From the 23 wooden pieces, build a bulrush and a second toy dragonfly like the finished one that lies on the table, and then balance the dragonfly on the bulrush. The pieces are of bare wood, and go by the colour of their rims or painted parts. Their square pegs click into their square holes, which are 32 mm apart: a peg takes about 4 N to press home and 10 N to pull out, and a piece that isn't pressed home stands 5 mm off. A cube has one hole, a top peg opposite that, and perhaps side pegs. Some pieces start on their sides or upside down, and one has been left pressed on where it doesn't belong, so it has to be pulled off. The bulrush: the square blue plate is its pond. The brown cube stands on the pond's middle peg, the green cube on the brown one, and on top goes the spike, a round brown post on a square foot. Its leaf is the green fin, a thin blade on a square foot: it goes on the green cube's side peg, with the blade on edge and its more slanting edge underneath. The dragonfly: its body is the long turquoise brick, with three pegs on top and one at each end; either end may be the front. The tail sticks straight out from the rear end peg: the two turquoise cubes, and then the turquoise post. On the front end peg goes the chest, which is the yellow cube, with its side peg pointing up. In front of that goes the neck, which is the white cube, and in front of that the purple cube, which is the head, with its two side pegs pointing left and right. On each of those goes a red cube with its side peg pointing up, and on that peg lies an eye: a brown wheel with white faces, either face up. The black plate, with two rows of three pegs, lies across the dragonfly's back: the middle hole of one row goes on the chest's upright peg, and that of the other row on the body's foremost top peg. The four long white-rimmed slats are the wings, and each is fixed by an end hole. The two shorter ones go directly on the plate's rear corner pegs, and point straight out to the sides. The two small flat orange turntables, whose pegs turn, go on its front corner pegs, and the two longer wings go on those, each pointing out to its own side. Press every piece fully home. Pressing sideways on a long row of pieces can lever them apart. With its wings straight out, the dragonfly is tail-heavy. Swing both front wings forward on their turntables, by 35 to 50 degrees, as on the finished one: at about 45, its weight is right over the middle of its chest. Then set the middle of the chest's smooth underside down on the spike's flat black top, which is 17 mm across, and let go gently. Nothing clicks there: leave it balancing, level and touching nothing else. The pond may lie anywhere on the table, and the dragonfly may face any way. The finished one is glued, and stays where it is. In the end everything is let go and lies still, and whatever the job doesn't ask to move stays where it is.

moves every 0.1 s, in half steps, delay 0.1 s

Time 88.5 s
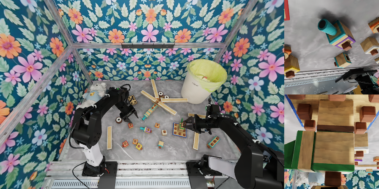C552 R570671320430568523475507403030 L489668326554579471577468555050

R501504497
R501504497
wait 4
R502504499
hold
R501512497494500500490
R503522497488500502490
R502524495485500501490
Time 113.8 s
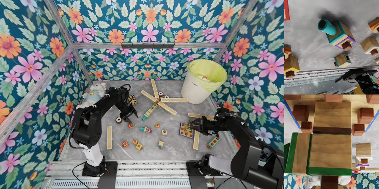C552 R581672319434569528467507406030 L489668326554579471577468555050

R496506495500498506490
R494504496501498510490
R494500496503498514490
R495498498504496518490
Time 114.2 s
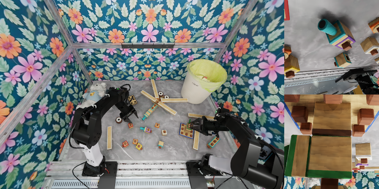C552 R581672319432568528467506406030 L489668326554579471577468555050

R496498499503496520490
R496498499502496518490
R496498499502498516490
R496500499503498514490
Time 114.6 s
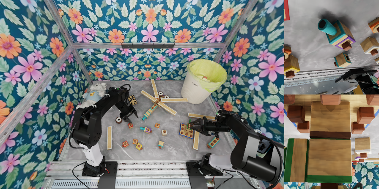C552 R582673319426562528467503406030 L489668326554579471577468555050

R496502499502498512490
R496502499501498508490
R496502499500498506490
R496502499
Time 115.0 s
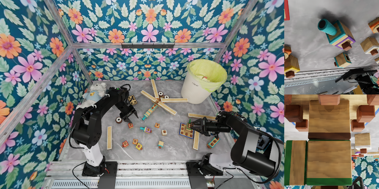C552 R582673319423558528467502406030 L489668326554579471577468555050

R496502499
R496502499
R496502499
R497502499
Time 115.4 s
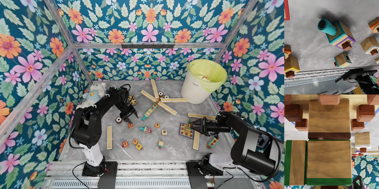C552 R582673319423557528467502406030 L489668326554579471577468555050

hold
hold
hold
hold
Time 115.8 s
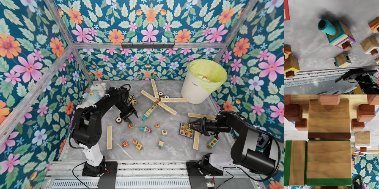C552 R582673319422557528467501406030 L489668326554579471577468555050

R503514497499498496490
R506526494495498493490
R507530491495496491490
R507532489494496489490
R509530488493496487490
R507526489496498489490
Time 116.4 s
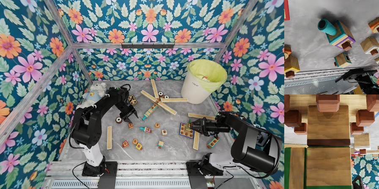C552 R582674319422557527467500405030 L489668326554579471577468555050

R507524489497498491490
R505522490495498491490
R501512496499500496490
R496502499503500501490
R497504499
R497504499
R497504499
R497504499
R497504499
R497504499
R499504498
R499504498
R499504498
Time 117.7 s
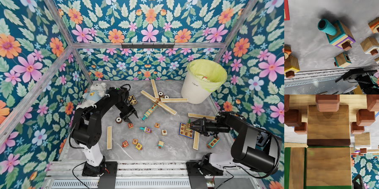C552 R582674319422556528467501406030 L489668326554579471577468555050

R499504498
R501504497
R501504497
R501504497
R501498497
R501490497499500498490
R500482506499502498490
R498476513497504499490
R492476532499504498490
R487474549501504497490
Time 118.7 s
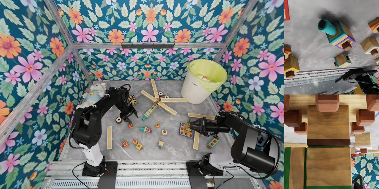C552 R581674319422556528467500406030 L489668326554579471577468555050

R485476554504502499490
R485480554506502500490
R490488544
R492496532501504502490
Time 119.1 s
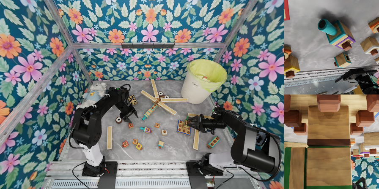C552 R578674325423558527469503405030 L489668326554579471577468555050

R497500522497504503490
R498504513
R499502509
R498502507
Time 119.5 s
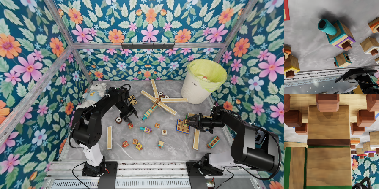C552 R578674326423557528467501406030 L489668326554579471577468555050

R498502507
R498502507
R498502507
R500502506
R500502506
